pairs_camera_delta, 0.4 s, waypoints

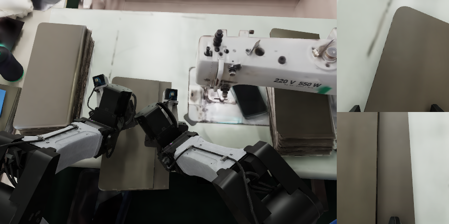R -13 39 871, -10 -22 97, 99 11 12, 0. L -142 1 885, -3 -22 98, 96 -28 -3, 68. Camera 822, 0 -42 -91

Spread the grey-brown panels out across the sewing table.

R: position x=+4 y=+8 z=+0 rotation rx=-2.0 ry=+0.0 rz=-1.5 | L: position x=+7 y=+3 z=+0 rotation rx=-1.2 ry=+1.0 rz=-0.4 grip=-1
